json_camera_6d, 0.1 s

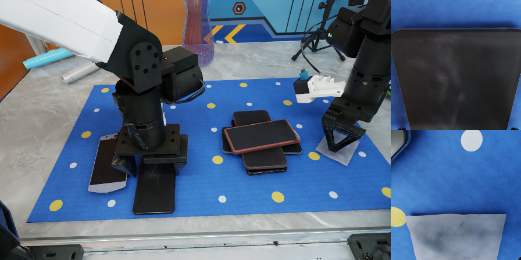R 298 4 479, 6 74 67, 66 -53 52, 93. L -75 76 454, 2 72 69, 100 -4 0, 81. Camera 392, -3 -72 -70
{"right": {"position": [0.298, 0.004, 0.479], "rotation": [-0.745, -0.412, 0.525, 0.664, -0.533, 0.524], "gripper": 0.093}, "left": {"position": [-0.075, 0.076, 0.454], "rotation": [-0.030, -0.691, 0.723, 0.999, -0.038, 0.004], "gripper": 0.081}}

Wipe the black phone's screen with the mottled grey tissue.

{"right": {"position": [0.298, 0.005, 0.479], "rotation": [-0.745, -0.412, 0.525, 0.664, -0.533, 0.524], "gripper": 0.094}, "left": {"position": [-0.075, 0.076, 0.454], "rotation": [-0.029, -0.690, 0.723, 0.999, -0.037, 0.004], "gripper": 0.088}}
